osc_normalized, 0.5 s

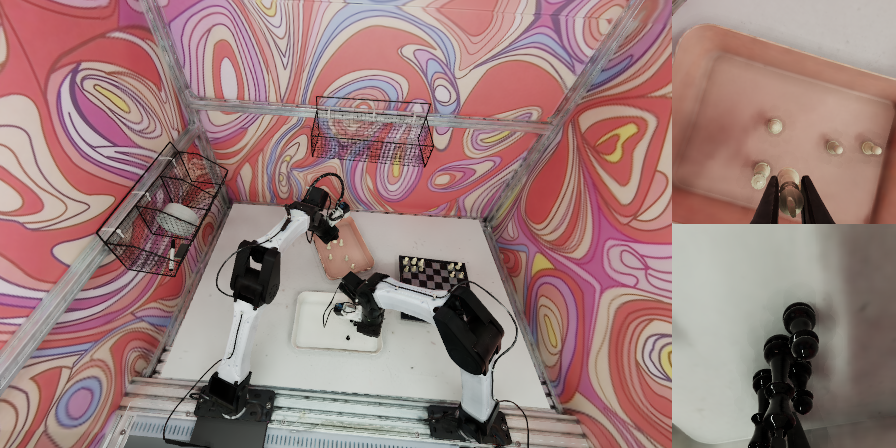R 227 -57 16, -3 -10 -99, 97 -26 0, 10. L 523 84 100, 33 -44 -84, -76 -65 4, 13. Camera -93 53 882, 65 3 -76, 7 -100 3

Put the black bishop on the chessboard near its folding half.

[0.001, 0.005, 0.008, 0.003, -0.008, -0.008, 0.86, 0.000, 0.000, 0.000, 0.000, 0.000, 0.000, 0.78]
